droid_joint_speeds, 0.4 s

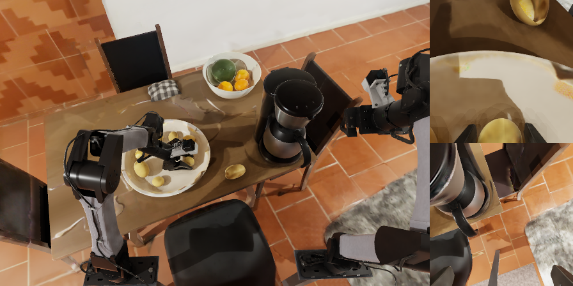R joints -13 76 100 -85 -6 -12, 274 -353 310, 48 0 -88, 1 -100 0, 92. L joints -12 116 69 -30 46 79, 352 116 21, -1 -73 -68, -100 8 -6, 46. Camera -127 29 848, 56 -1 -83, -3 -100 -1

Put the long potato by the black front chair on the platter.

[0.00, 0.00, 0.00, 0.00, 0.00, 0.00, 0.00, 0.00, 0.00, 0.00, 0.00, 0.00, 0.00, 0.49]
